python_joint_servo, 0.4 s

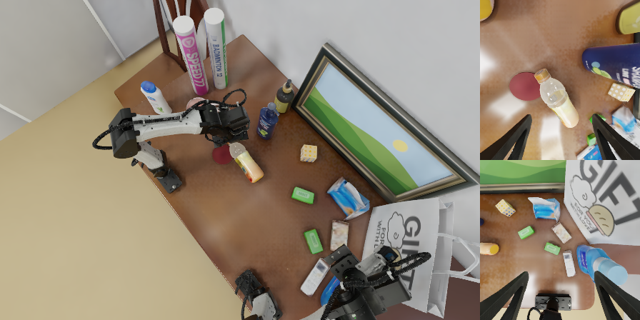R joints -13 78 99 -83 -7 -12, 279 -352 320, 48 1 -88, 2 -100 -1, 94. L joints -23 85 66 -54 -2 -83, 299 193 141, 29 -9 -95, 83 -47 29, 85. Camera 88 -95 1083, 18 21 -96, 77 -64 0
right.servo_j([-0.220, 1.354, 1.720, -1.456, -0.119, -0.206])
right.gripper.move(0.094)
left.servo_j([-0.395, 1.481, 1.155, -0.938, -0.031, -1.452])
left.gripper.move(0.085)

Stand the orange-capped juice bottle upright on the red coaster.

left.servo_j([-0.199, 1.653, 1.254, -1.091, 0.316, -1.647])
left.gripper.move(0.086)
